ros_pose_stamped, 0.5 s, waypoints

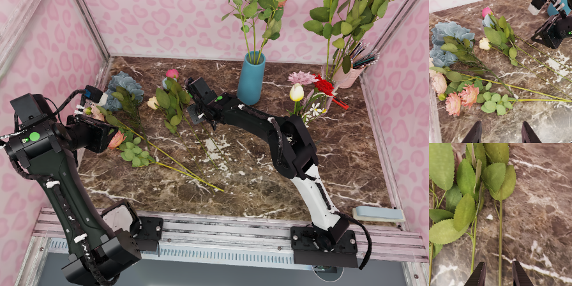R 418 126 72, 50 34 -80, 57 -82 1, 27. L 208 333 281, 65 -24 -72, -34 -94 0, 40. Camera -122 28 871, 46 3 -89, 6 -100 0
right_pose: {position: {x: 0.4181, y: 0.1264, z: 0.0719}, orientation: {x: -0.904, y: -0.285, z: -0.306, w: 0.091}}
right_gripper: {position: 0.0274}
left_pose: {position: {x: 0.2077, y: 0.3330, z: 0.2808}, orientation: {x: 0.913, y: -0.160, z: 0.370, w: 0.066}}
left_gripper: {position: 0.0396}

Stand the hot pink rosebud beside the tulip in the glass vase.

right_pose: {position: {x: 0.4343, y: 0.1380, z: 0.0596}, orientation: {x: -0.898, y: -0.274, z: -0.329, w: 0.097}}
right_gripper: {position: 0.0260}
left_pose: {position: {x: 0.2076, y: 0.3331, z: 0.2807}, orientation: {x: 0.913, y: -0.160, z: 0.370, w: 0.066}}
left_gripper: {position: 0.0404}
